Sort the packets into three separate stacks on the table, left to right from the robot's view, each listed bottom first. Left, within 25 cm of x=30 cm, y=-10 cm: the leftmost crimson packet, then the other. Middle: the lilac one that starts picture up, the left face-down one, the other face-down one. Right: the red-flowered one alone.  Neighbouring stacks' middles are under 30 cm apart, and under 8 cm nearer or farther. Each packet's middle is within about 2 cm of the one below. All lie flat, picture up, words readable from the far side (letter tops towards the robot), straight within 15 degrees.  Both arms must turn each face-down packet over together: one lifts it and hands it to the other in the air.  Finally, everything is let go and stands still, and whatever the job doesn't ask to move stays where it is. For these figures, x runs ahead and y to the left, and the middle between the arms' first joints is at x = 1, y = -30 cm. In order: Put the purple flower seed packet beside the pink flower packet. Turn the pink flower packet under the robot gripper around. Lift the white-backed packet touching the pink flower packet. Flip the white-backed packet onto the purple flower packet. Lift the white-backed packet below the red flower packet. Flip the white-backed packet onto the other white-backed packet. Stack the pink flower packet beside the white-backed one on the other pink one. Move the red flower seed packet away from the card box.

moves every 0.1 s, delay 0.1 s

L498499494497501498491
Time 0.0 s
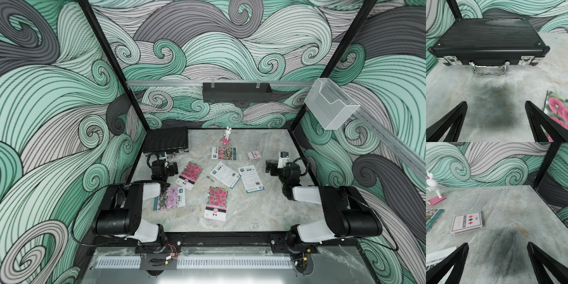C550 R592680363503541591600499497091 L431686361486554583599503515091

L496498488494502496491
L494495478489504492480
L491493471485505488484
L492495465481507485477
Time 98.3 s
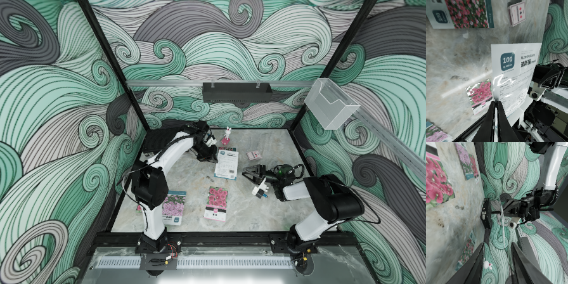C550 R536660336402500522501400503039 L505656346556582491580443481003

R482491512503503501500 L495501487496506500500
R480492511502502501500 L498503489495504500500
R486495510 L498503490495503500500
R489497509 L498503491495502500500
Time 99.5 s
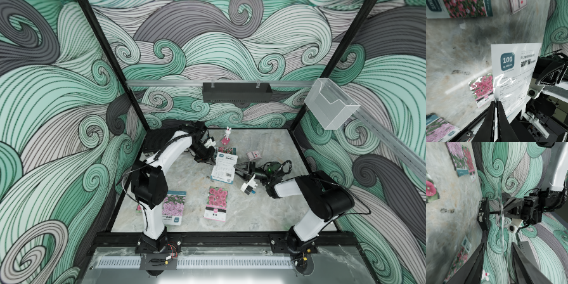C550 R525658340403499524501400502039 L503656343556582485579442477003

R496496504502500500495
R496495503502500500495
R497495503502500500492
R497495503503500501492
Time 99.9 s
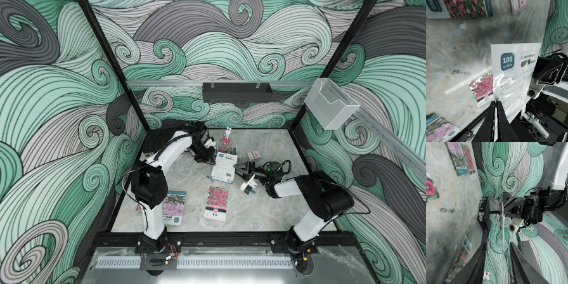C550 R525659340403500524501400502034 L503656343556582485579442477003

R497495503503500501492
R498496502502500501492
R499496501502500500492
R500497500501500500492
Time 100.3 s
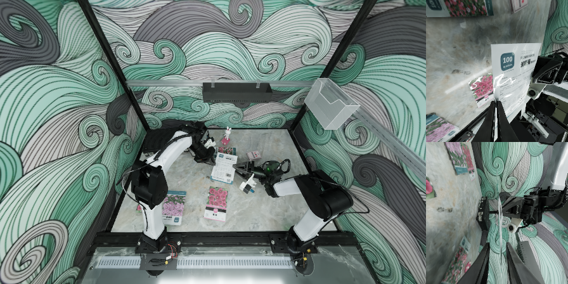C550 R524658341403499524501400501022 L502656343555582484579442478003

R500498500501500500492
R500498499501500500492
R500498499501500500494
R500498499500500500495
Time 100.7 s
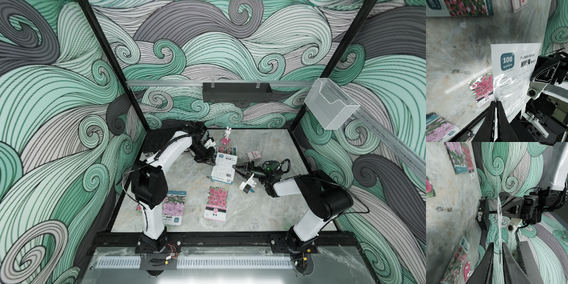C550 R524658341403499524501400500009 L502656343555582484579442478003

R500498499500500500495
hold
hold
hold
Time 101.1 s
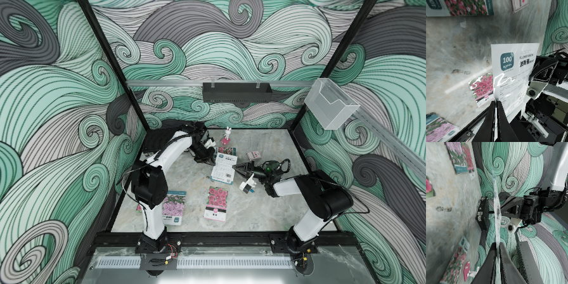C550 R524658341403499525501400500003 L502656343555582484579442478003

hold
R500499499500499501506
hold
hold
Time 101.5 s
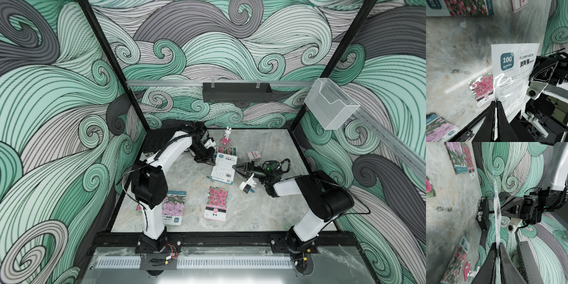C550 R524658341403499525501400500003 L502656343555582484579442478003

hold
hold
hold
R500499500500500501490 L500499500500500500514
L500500500500500500507
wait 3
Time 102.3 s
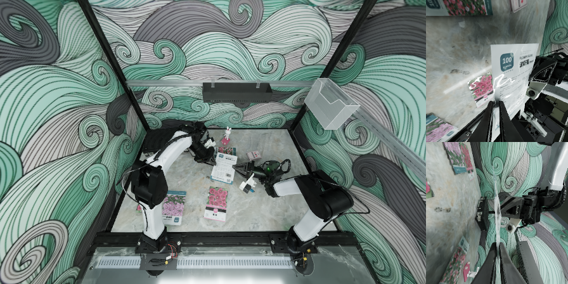C550 R524657341403498524502400501003 L503656342556581484578441479009

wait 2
L489497503
L479493506
R500501500486499503498 L465488508501499502500
R501502500471499506498 L456484508
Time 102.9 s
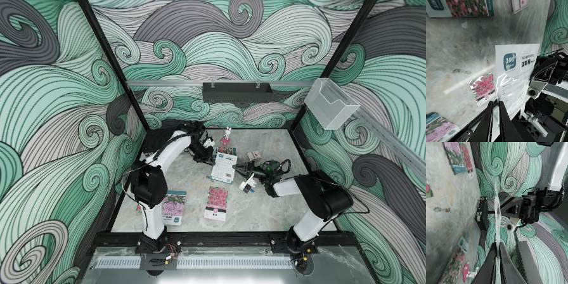C550 R524657341403498524503400500003 L500655344556581485579442479009

R501504500471499505498 L468488503
R500505500459499508498 L470490493500499506500
R500505501448498510498 L468492487501496510500
R501504501451499510498 L471491486501496510500
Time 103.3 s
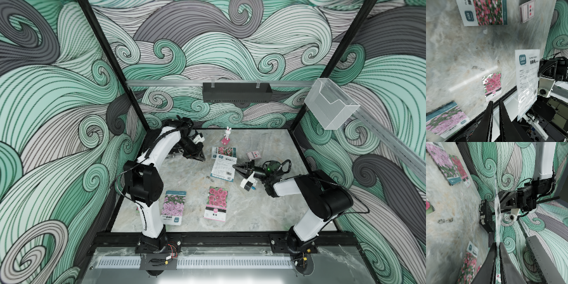C550 R524656341403497524510404527003 L488653347553584488582446482009

R500505500443498512498 L465489482503492513500
R500505500435498513498 L460490481504488516500
R500505500426498515498 L455494479504485518500
R500506500421497517498 L453493481506484519500
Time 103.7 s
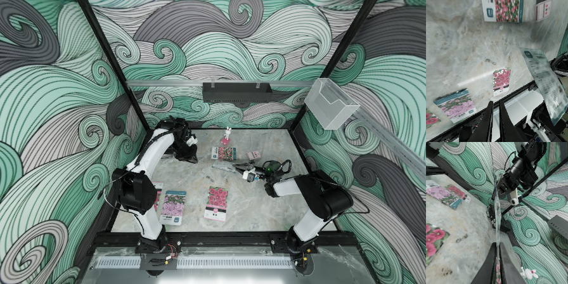C550 R524656340403496524520432571003 L478651342541591495590458486009

R500506500419497517498 L452494484508483519506
R500506500418497517498 L452496485508482520506
R500506500417497517498 L452496486509481519505
R500506500417497517498 L451496487510481519500
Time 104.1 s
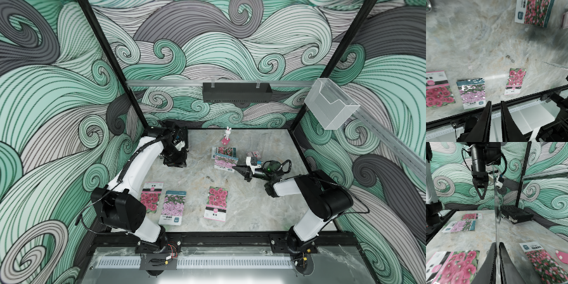C550 R524656340403496524524500597003 L464649336523597507597477499014

R500506500416497517498 L451496488512481518500
R500506500416497517498 L451495488513481518500
R500506500423498516498 L451494489514481517500
R500505500430498514498 L451494490515481517500
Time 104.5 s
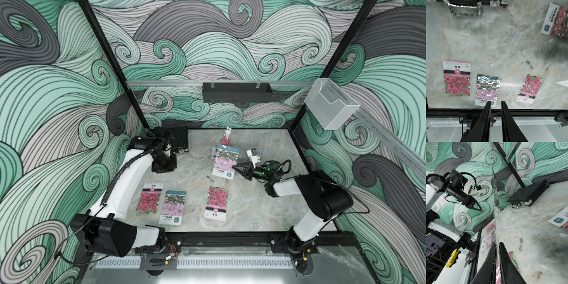C550 R524656340403496524515571569003 L450649330504598520599493515015

R491507494449498507498 L451494490516482516500
R482509489466498500498 L451493490517482516500
R472511483478497494498 L454492491517483515500
R467510481485498491498 L457492493517485514500
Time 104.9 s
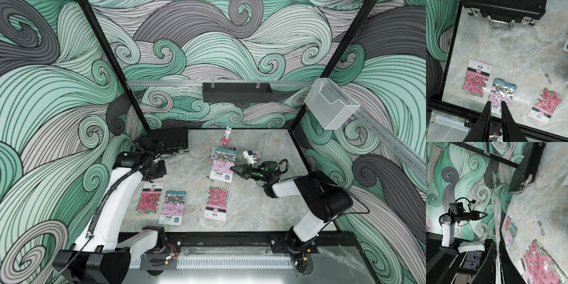C550 R520658337402500521506596529003 L435648325485593533595504532015

R472509487489500491498 L465493497514488512500
R472511488491500490498 L466493498514489511500
R471512489492501489498 L465492498515490511500
R472510489494500489498 L467492497514491510500
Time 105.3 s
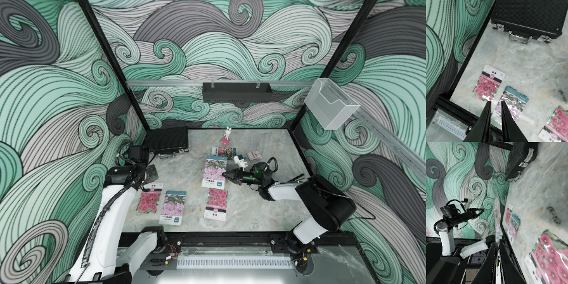C550 R509660329402509515512598517003 L424647321470586541588508546015

R470509487495500489498 L467490496515491511500
R470509487495500488498 L467489497516492511500
R472509487495500489498 L469491498515493511500
R471509486495499489498 L468489498516493511500
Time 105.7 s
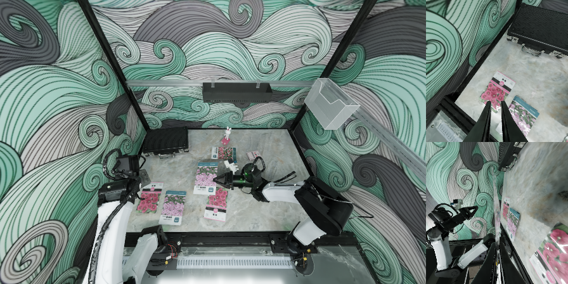C550 R498663323402519509520597510003 L414647317458577548582509557015

R471512486494499488498 L467487499517494511500
R473513488494499488498 L469488500516495510500
R471518486493499488498 L472487502516497510500
R470523485492499487498 L475486504517499510500
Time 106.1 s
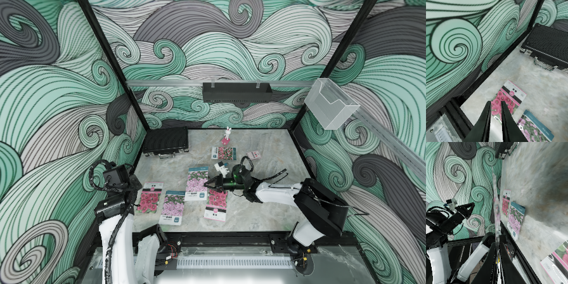C550 R487663317403526504526596508003 L404646313446567551573507567015

R472522485493500488498 L477486505516500509500
R471522484494500490498 L486486508512502507500
R471521485495501491498 L494485512509505506500
R470522486496502492498 L499486512506505505500
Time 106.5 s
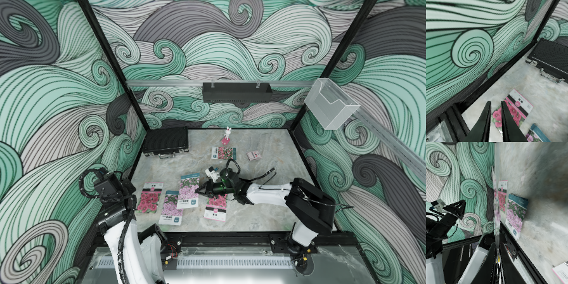C550 R477668310406533498533594503003 L397646311440558555569504572015

R468522485498502494498 L499489510505504504500
R469520486499503496498 L499491508504503503500
R471518489500503497498 L499492507504503503500
R477512494501504499498 L500493506503503502500
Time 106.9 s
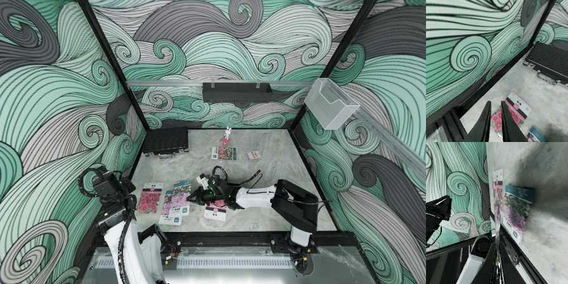C550 R467675303408538495538592500003 L397644313440555558571503571015

R480506498502504500498 L500496504502502501500
R482503500502504501498 L500497502
R483502500502503501498
R485503499502502500498
